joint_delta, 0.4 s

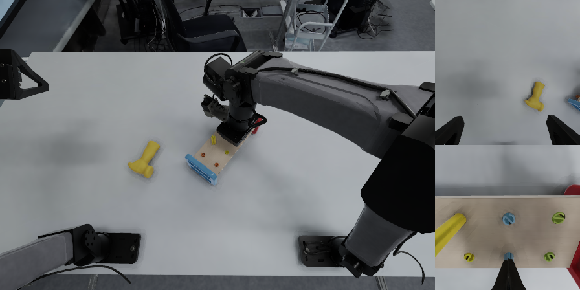R joints 42 118 96 -66 1 -11, 295 -45 78, 1 1 -100, 79 -61 1, 0. L joints 13 76 99 -84 6 10, 273 357 318, 48 1 -88, 2 -100 1, 92. Camera 60 2 563, 40 1 -92, 1 -100 -1

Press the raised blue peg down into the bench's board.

R499522481521502499500
